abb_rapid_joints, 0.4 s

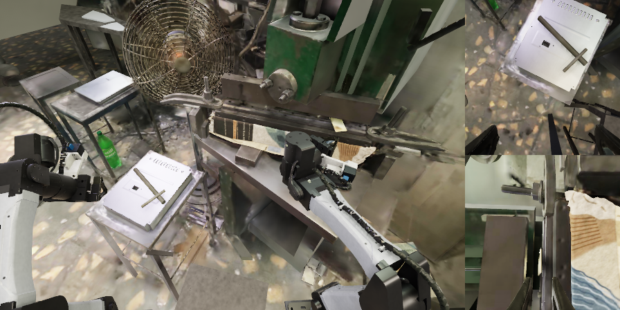R joints 20 76 66 1 75 95, 359 -354 374, 57 -82 -4, -7 0 -100, 21. L joints 12 77 99 -84 7 12, 276 348 309, 48 -2 -88, -4 -100 0, 93. Camera -122 -41 863, 68 -3 -73, -5 -100 -1
T_ROB_R: MoveAbsJ [20.0,75.9,66.4,0.7,75.0,95.4], vmax, fine, tool0;
T_ROB_R: g_MoveTo 21.5;
T_ROB_L: MoveAbsJ [12.2,77.0,98.8,-83.9,6.6,12.4], vmax, fine, tool0;
T_ROB_L: g_MoveTo 93.2;

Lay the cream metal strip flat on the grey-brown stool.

T_ROB_R: MoveAbsJ [18.1,76.3,70.4,-1.6,72.5,97.5], vmax, fine, tool0;
T_ROB_R: g_MoveTo 20.3;
